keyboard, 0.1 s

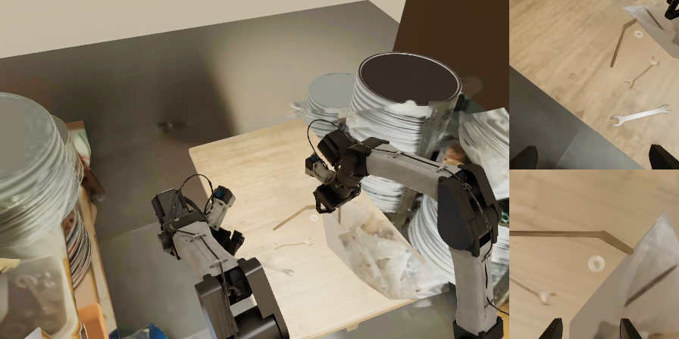R 196 846 709, -20 96 20, 79 4 62, 47. L -65 797 583, 43 67 60, 84 -6 -53, 91. Camera 933, 0 71 71, 100 -1 0

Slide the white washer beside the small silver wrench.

R> a2 f4 w2 k1 e1 l1 x1 L> f1
